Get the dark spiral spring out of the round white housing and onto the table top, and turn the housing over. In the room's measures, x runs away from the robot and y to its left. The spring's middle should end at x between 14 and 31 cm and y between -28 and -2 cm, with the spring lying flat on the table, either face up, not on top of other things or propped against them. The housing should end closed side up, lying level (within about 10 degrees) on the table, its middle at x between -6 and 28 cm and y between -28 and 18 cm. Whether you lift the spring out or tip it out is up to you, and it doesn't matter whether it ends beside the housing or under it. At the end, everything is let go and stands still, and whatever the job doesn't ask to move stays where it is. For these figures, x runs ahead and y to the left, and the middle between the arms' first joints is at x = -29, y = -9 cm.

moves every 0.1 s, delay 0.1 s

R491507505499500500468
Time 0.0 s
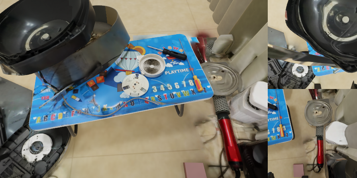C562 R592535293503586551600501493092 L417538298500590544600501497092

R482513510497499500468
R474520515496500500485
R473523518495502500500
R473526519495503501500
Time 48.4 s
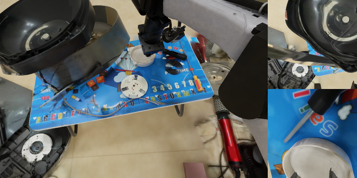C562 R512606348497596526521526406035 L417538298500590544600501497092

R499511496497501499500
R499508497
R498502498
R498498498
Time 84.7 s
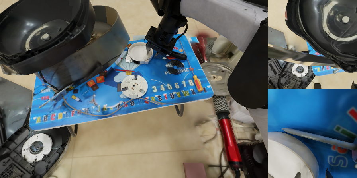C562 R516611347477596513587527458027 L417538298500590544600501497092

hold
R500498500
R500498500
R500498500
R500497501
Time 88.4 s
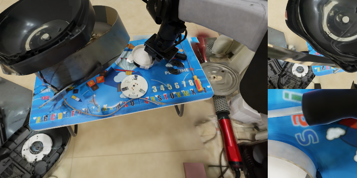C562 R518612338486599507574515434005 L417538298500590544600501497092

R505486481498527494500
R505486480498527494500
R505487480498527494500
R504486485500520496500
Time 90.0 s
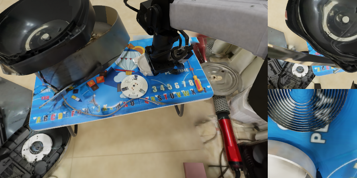C562 R519612326500600502525501403005 L417538298500590544600501497092

R504497493
R504497493
R504498494
R502497497
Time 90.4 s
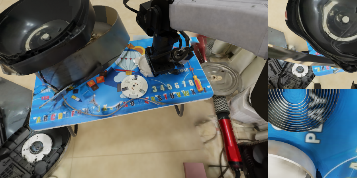C562 R519612325502600501524501403005 L417538298500590544600501497092

R501497500
R501497501
R501498501
R501498501
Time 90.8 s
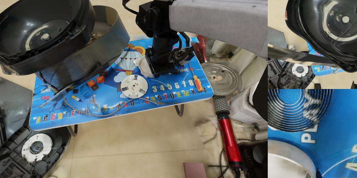C562 R520612324503600501525500403005 L417538298500590544600501497092

R500498502
R500498502
R500498502
R500498502
R500498502
R500498501
R500498502501500501531
R500498501501500501531
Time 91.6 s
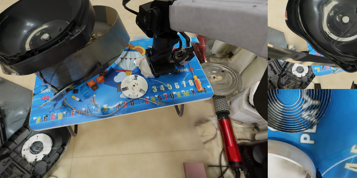C562 R520612324503600501525500403012 L417538298500590544600501497092

R500498500500500500516
R500498501
R499498502
R498498503
R497486505
R496473507
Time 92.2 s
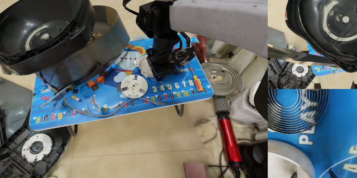C562 R520612324504600501525500403035 L417538298500590544600501497092

R495466510501499501500
R495467509501498501500
R495477508501495501500
R495488508501492501500
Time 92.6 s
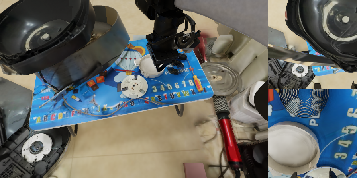C562 R519597326502600503525503403035 L417538298500590544600501497092

R493500512501489500500
R491507517502487500500
R489517523505486501500
R489525525505485501500
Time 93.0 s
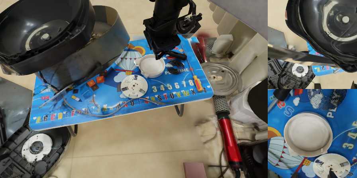C562 R516589331498599511534511407035 L417538298500590544600501497092

R488529527506486502500
R489531525505488502500
R493530517502491501500
R497533512499494500500
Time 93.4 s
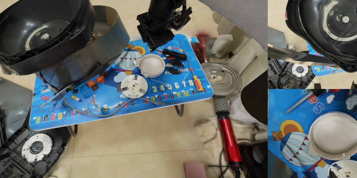C562 R511589340491597523545525414035 L417538298500590544600501497092

R497536510498497499500
R497539509497498499500
R498539507496499499500
R499538505495499499500
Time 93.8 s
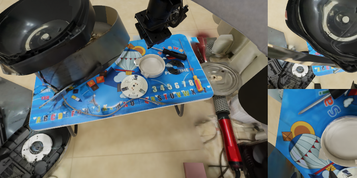C562 R509591344488595528547530417035 L417538298500590544600501497092

R500537504495499499500
R499537504495499499500
R499537504495499499500
R499536503495499499500
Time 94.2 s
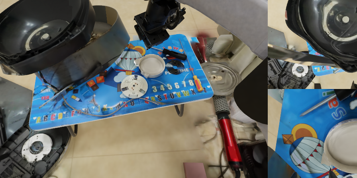C562 R509594346488595528547531417035 L417538298500590544600501497092

R500532503495499499500
R500528502496499500500
R500526501496500500500
R500525500495500500500
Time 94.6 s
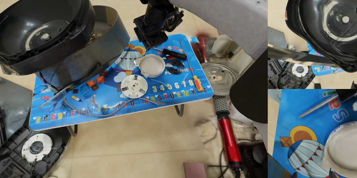C562 R508596347488595529547531417035 L417538298500590544600501497092

R502526497494500499500
R501526498494499499500
R501523498495499499500
R500515499497499500500
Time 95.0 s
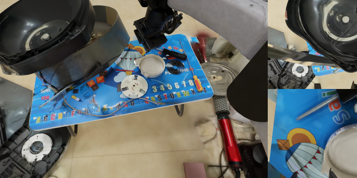C562 R509600346488596526547528417035 L417538298500590544600501497092

R499503500
R499498500
R499498500
hold
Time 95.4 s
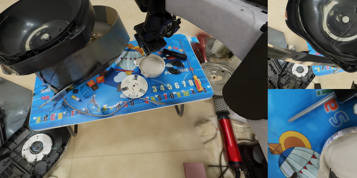C562 R509603346488596524548527416035 L417538298500590544600501497092

hold
hold
R501498500
R500496500
